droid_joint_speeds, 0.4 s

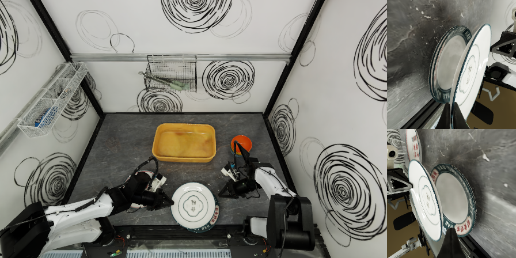R joints -5 74 37 -66 -49 -20, 147 -188 94, -9 76 -64, 15 -63 -77, 0. L joints -49 63 19 1 35 -63, 115 38 85, -1 -83 -56, 1 -56 83, 3. Camera -133 -57 883, 65 -1 -76, -1 -100 1

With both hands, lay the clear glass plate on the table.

[-0.03, 0.04, 0.00, -0.09, -0.09, -0.08, 0.72, 0.00, 0.00, 0.00, 0.00, 0.00, 0.00, 1.00]
